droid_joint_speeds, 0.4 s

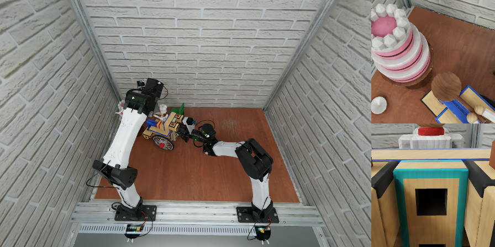R joints 39 118 68 54 -30 1, 395 115 199, 37 93 4, 93 -37 0, 31. L joints -20 101 126 -81 -34 -30, 399 264 356, 63 37 -69, 41 -90 -11, 21. Camera -115 67 889, 62 0 -79, 1 -100 1

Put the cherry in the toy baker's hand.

[0.00, 0.00, 0.00, 0.00, 0.01, 0.00, 1.00, 0.24, 0.14, -0.04, 0.14, 0.47, 0.15, 0.83]
